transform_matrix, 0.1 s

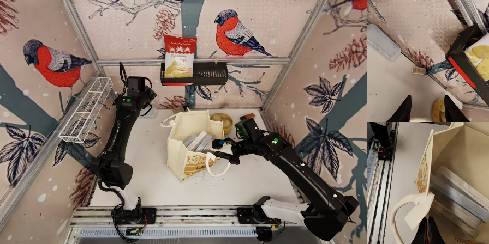R 189 -81 276, 11 70 -70, 99 -3 12, 5. L 495 240 366, 84 -7 -54, 36 -67 65, 42. Camera -124 58 887, 64 1 -77, 0 -100 -1
right matrix: -0.066 0.992 0.106 0.189 0.710 -0.028 0.704 -0.081 0.701 0.121 -0.703 0.276; gripper: 0.005
left matrix: 0.409 0.358 0.839 0.495 0.738 -0.671 -0.073 0.240 0.537 0.649 -0.539 0.366; gripper: 0.042

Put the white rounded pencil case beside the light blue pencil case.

right matrix: -0.066 0.992 0.106 0.189 0.710 -0.028 0.703 -0.081 0.701 0.122 -0.703 0.277; gripper: 0.000
left matrix: 0.538 0.260 0.802 0.469 0.595 -0.791 -0.143 0.208 0.597 0.554 -0.580 0.360; gripper: 0.043
